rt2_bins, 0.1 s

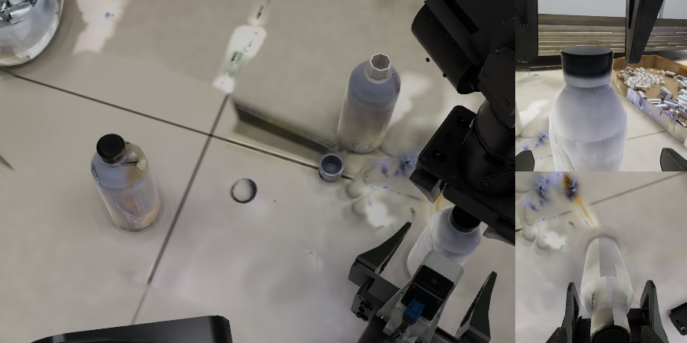R 234 -183 161, -2 -1 -100, -59 -81 2, 53. L 212 -181 86, 83 -56 1, -56 -82 3, 89. Camera -4 -2 751, 42 1 -91, 1 -100 0

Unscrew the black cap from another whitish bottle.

0 128 128 126 128 128 126 112 130 127 127 128 128 129 5
